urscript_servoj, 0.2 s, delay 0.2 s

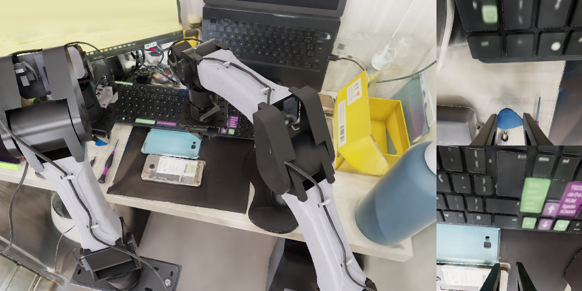R joints 45 136 121 -72 2 36, 338 124 53, 6 2 -100, 15 -99 -1, 19. L joints 30 108 72 -52 0 28, 292 380 28, 1 2 -100, 2 -100 -2, 29. Camera -119 -4 715, 54 12 -83, 21 -98 0
servoj([0.7904, 2.3699, 2.1173, -1.2542, 0.0377, 0.6323]) # right
rq_move(202) # right
servoj([0.5163, 1.8878, 1.2494, -0.9080, 0.0042, 0.4972]) # left
rq_move(174) # left

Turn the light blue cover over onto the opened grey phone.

servoj([0.8027, 2.5028, 2.3029, -1.3707, 0.0108, 0.7322]) # right
rq_move(204) # right
servoj([0.5234, 1.9175, 1.2137, -0.8616, 0.0073, 0.5215]) # left
rq_move(191) # left
